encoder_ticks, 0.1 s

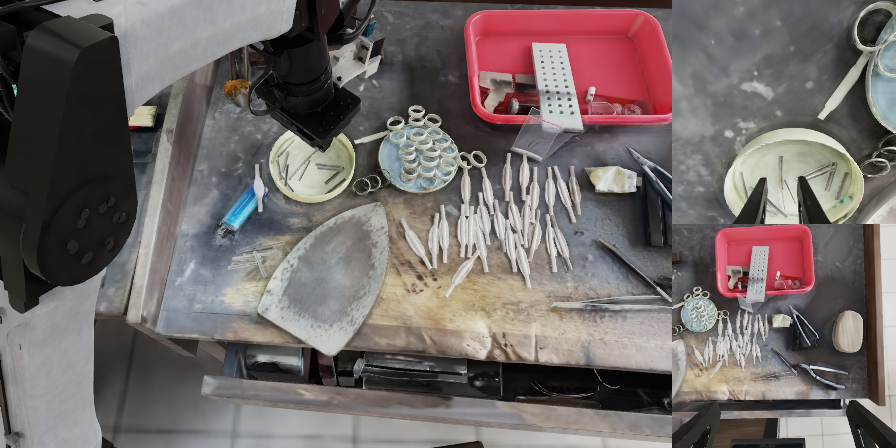R joints -14 76 97 -84 -6 -12, 271 -296 298, 46 0 -89, -1 -100 0, 95. L joints -24 127 101 -61 1 13, 403 69 33, 6 -3 -100, -61 -80 -1, 23. Camera 54 0 551, 41 6 -91, 8 -100 -4
1892,2914,3148,1093,1980,1916,95,1777,3488,3203,1353,2055,2197,23

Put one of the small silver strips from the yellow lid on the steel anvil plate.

1892,2914,3148,1093,1980,1916,95,1778,3497,3207,1350,2054,2197,23
